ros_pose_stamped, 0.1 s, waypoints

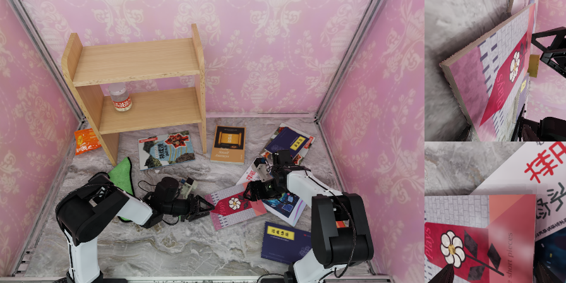R 303 -209 45, 20 46 -86, 29 -87 -40, 69. L 251 -44 29, 8 -91 -41, 1 -41 91, 45. Camera -121 -53 877, 63 0 -78, 0 -100 0
right_pose: {position: {x: 0.3035, y: -0.2092, z: 0.0448}, orientation: {x: -0.958, y: -0.118, z: -0.133, w: 0.224}}
right_gripper: {position: 0.0688}
left_pose: {position: {x: 0.2506, y: -0.0436, z: 0.0289}, orientation: {x: 0.840, y: 0.026, z: 0.028, w: 0.542}}
left_gripper: {position: 0.0451}

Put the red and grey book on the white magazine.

right_pose: {position: {x: 0.3009, y: -0.1900, z: 0.0697}, orientation: {x: -0.958, y: -0.147, z: -0.144, w: 0.199}}
right_gripper: {position: 0.0687}
left_pose: {position: {x: 0.2598, y: -0.0400, z: 0.0116}, orientation: {x: 0.851, y: 0.041, z: 0.025, w: 0.522}}
left_gripper: {position: 0.0460}
